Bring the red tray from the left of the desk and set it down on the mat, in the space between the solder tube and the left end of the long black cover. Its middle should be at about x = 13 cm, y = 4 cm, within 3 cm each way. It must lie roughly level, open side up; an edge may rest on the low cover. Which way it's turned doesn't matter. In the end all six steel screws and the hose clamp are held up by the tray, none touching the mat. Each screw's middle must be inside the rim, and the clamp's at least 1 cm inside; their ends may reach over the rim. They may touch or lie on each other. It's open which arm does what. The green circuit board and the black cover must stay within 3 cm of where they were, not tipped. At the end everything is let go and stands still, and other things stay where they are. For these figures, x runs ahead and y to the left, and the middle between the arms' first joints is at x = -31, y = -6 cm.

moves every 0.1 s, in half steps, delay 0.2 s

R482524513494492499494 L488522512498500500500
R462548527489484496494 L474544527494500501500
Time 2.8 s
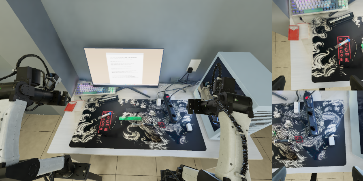C551 R578638327503588548600500492094 L404635338505588548600499492094

R439580545481474495488 L459576545492502501500
R431596558478468491491 L445592562492504501500
R432602566478468489487 L443598570494506501500
R432602566480468489491 L444594576496510501500
R430600566482468489487 L446592578498510500500
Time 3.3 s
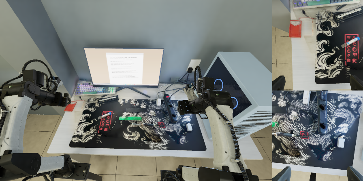C551 R568648332497592539600500507080 L398645342503591542600499495094

R430600566482466489491 L444594578498510500500
R428602567480464487487 L444596576498510500495
R428604565480462487491 L443598574498508500495
R430598566480460489487 L443598572498508500495
R430590568484458490491 L443600570496508501500
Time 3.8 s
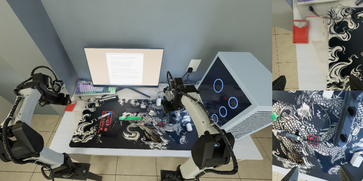C551 R551673344494598519595499532057 L385668356503594533600499493091

R447582562490466491493 L446602568494508501500
R462582549493474493500 L449598569496508503500
R480578538497484494500 L456582566503506504500
R492576536501492496500 L462570561507504505500
R496548527504494497500 L472562549509504505500
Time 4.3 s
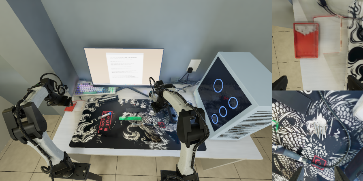C551 R539694355496600505586501551044 L376692367505597524600497491088

R500528514504496497500 L479562542507502505500
R502516502 L483542531507502503500
R505514493495496495500 L488528516
R505512491495496495500 L493514507
R504512489493496495500 L496512501
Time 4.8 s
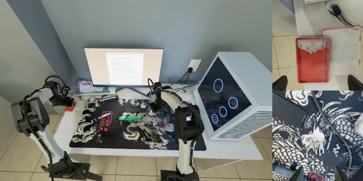C551 R538701359495599509585500552044 L372703375503596527599499490088

R504512489493498495500 L497512496
R502512489495498497500 L497512494
R501506492 L499514494
R501502494 L499512494
L499508496
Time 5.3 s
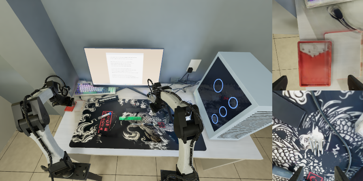C551 R538702359497600508585499553044 L372704376503596529599500489088

L502504498
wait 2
L498506498
L493512497
L491516497
L494512499
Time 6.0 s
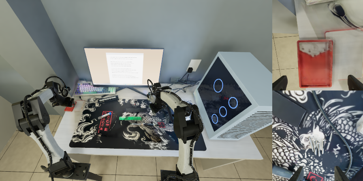C551 R538702359497600507584499554044 L371705375503596528599500489088

L498512500
L502512502
L502512502
L503516504
L501516504
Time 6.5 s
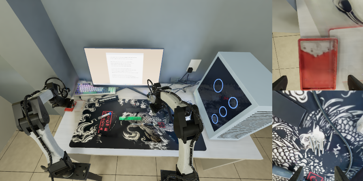C551 R538702359497600507584499554044 L370708375503596527599500489088

L501514504
L503514504
L503516504
L503514504
L502516502
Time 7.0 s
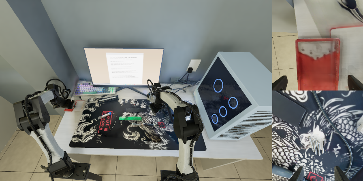C551 R538702359497600507584499554044 L370710375503596527599500489088

L503516504
L503514504
L501508504
L500500500
L500500500
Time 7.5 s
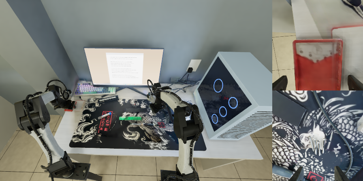C551 R538702359497600507584499554044 L370713375503596527599500489088

hold
hold
L500504500500500500483
L502506500500500500483
L502508500500500500478
L500508500500500500486
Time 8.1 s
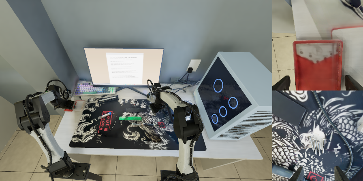C551 R538702359497600507584499554044 L370713375503596528599500489075

L500506498498500500492
L500506498498500500494
L500488498498500500495
L500468498498500500495
L500446498498500500504
L498424500
L522400500
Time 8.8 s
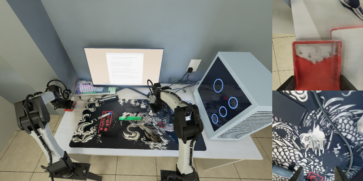C551 R538702359497600507584499554044 L370713375504596528599499489063

L546380498
L590390493505498503500
L627406493507496505500
L648432485507494503500
L648460475502490502500
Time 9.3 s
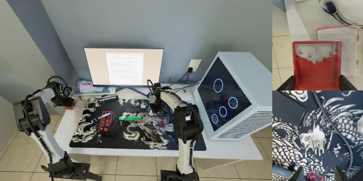C551 R538702359497600507584499554044 L378703375504596526599499487063

L634468480502486502500
L628462489507484503500
L630456499512482502500
L630454503514482502500
L631456507514482502500
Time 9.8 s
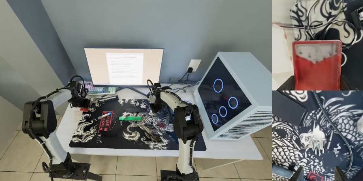C551 R538702359497600507584499554044 L407702369506598521599498483063

L630458511514482502500
L631460517514482502500
L634462528514482502500
L635472532510480500500
L632482527506480501500
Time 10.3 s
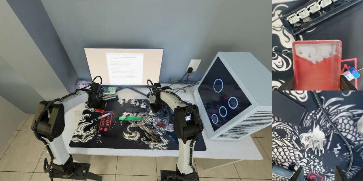C551 R538702359497600507584499554044 L435701367505597522599499483063

L619490519503482504500
L609494512503482504500
L572516506501484504500
L539534502501484504500
L509538503501486506500
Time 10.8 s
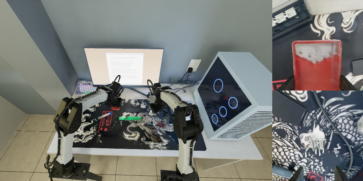C551 R538702359497600507584499554044 L467702372506596527599498486063

L497530509505488505500
L500522512509490503500
L500520510508492501500
L500512510508492501500
L502504510506494501500
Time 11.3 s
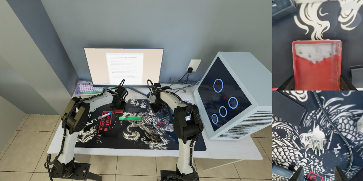C551 R538702359497600507584499554044 L470710371503597524599500489063

L501500508506494501514
L499500504505494503514
L499498504505494503509
L498498502503494504500
L496498503503494504500
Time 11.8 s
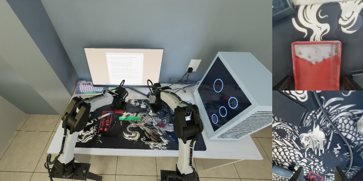C551 R538702359497600507584499554044 L470712372504597526599499489076

L496498503
L498480502
L500460502
L502438500
L504416501
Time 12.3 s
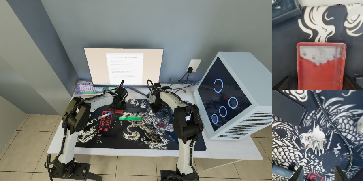C551 R538702359497600507584499554044 L469712372501596527600501493076

L519402507504508497500
L532392511506516497500
L554408517509530494493
L570432519511544494493
L580464517512552496491
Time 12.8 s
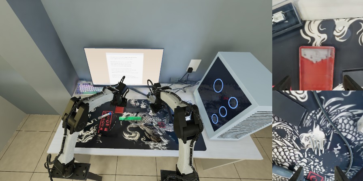C551 R538702359497600507584499554044 L471704375502596528600501493076

L588488520510558496495
R494514503500496500500 L595498523510560496493
R491526508500494500500 L602492530513562492495
R491534510 L603484533516560489492
R490540512 L603478535518560487495
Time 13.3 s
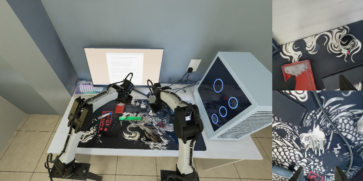C551 R538702359497600507584499554044 L483699380509594534595502469063

R489546510 L586490528516550487500
R491550510 L570502521512540488500
R491554510 L550518510508528488500
R491558510 L542524509506520489500
R491550510 L538510508506516489500
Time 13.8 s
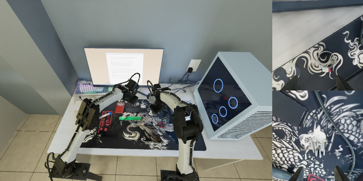C551 R538705358497600507584499554044 L496704385520591536583503444055

R493542509 L531504501505514491500
R491534510 L526500496501512492500
R493532509 L523498494501512492500
R493532507 L523496494501512492500
R493532507 L523496492501512492500
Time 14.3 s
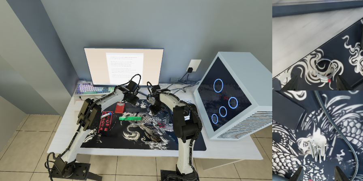C551 R538707359497600507584499554044 L498706387523590537582503442055

R495528505 L519494495499510494500
R496516503 L515494495499508496500
R498504502 L510492498
L505492503
L503492504
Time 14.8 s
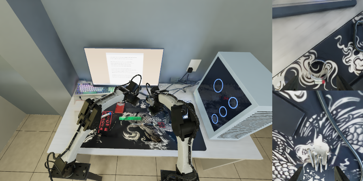C551 R537711359497600506583499556044 L500707386527590535579501439055

L501492506
L501492506
L501492506
L498498502
hold
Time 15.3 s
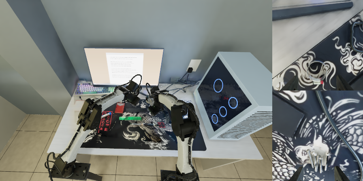C551 R537712359497600507583499556044 L501706386528589536578500438055

L495506497
L495506497
L495504497
L496506499
L496504499
L496504499
L496502499
L496500499
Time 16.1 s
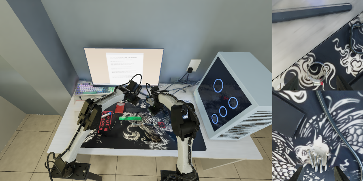C551 R537712359497600507583499556044 L501706386528589536578500438055

L496500499
R496502503500498500500 L498506502
R495506505500496500500 L501512504
R497510505 L501516506
R497516505 L501518504
R499524504 L503514506
R498530502 L503512506
R500530498 L503516506
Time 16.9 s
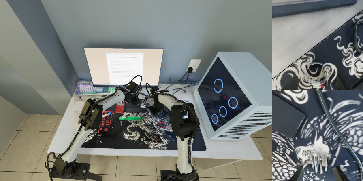C551 R537712360497600507582499557044 L501709386527590534578500438055

R500524498 L503522508
R500516500498498498491 L503522506
R500516500498498498491 L503522506
R500516500498498498489 L503518504504500497495
R500516498496498501493 L503516506504500497495
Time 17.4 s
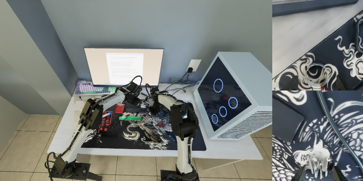C551 R537714360497600507582499557040 L501710386527590534578500438055

R500516498496498501490 L503514506
R500516498496500499493 L503510506
R502516498496500499489 L505510505504500497477
R502516498496500499493 L505510505504500497477
R502516498496500499480 L503508504504500499488
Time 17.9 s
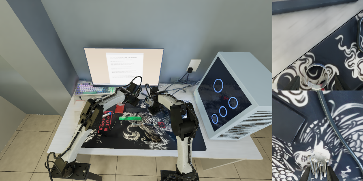C551 R536714360496600508582499557022 L501711386527590535578500438045

R502514498496500499483 L500508502502498500495
R501514496496500499486 L498490498500498500495
R501514496496500499487 L495470497498500502495
R501514496498500498488 L495448495496500503505
R501514496 L495426495
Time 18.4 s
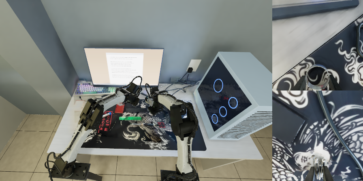C551 R536714360496600508582499557013 L502711387529588537578500438033

R501514494 L476404490
R501514494 L455392485
R501514494 L420410471
R501514496 L393410469
R501504494 L382416475507500495500
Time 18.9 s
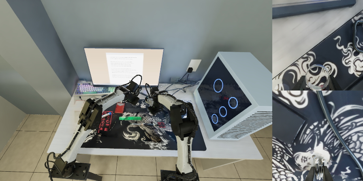C551 R536714360496600508582499557012 L499707385526590534578500438033

R501494494 L394422487514502489500
R501484496 L416436494516504487500
R502474498 L430448493516506485500
R502466498 L462468504518508485500
R502456498 L485484509516508487500
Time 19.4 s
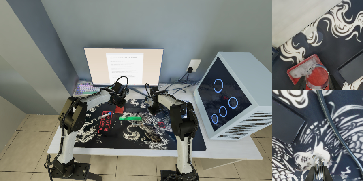C551 R536714360496600508582499557012 L475706377521593530580501440033

R502456498 L507472517518508487500
R500458500 L517456519516506487500
R500462502 L515454516512504490500
R500464502 L512452512511504492500
R501464504 L510454511509504492500
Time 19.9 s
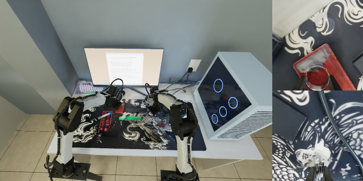C551 R537713360497600505582499557012 L469710376524591532579501439033

R499464504 L510454509509504492500
R499466504 L510456509509502492500
R501470504 L508458509507502493500
R501474504 L505470507505500495500
R501476504 L501488504
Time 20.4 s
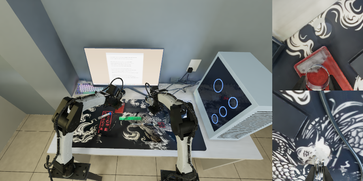C551 R537711359497600504582500557012 L470707377527590534578500438033

R499478506
R499482506
R499492504
R500500502
R500504502
